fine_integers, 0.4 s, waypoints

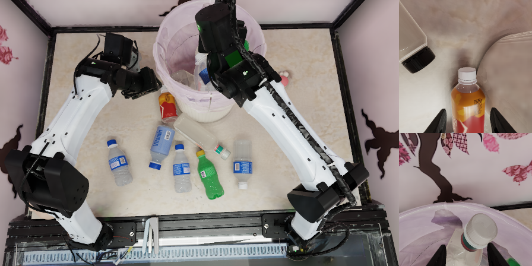R 535 -71 299, 90 -6 -43, -9 -100 -4, 46. L 462 136 102, 26 -36 -90, 14 -90 40, 48. Camera 155 -2 759, 22 -1 -98, -4 -100 1
53544,-7116,29913,26388,-1497,16684,4592,46196,13588,10198,27132,2695,3245,4767

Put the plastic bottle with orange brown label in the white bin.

41661,-7628,34223,29676,6857,12325,4514,46181,13591,10191,27136,2716,3223,4728
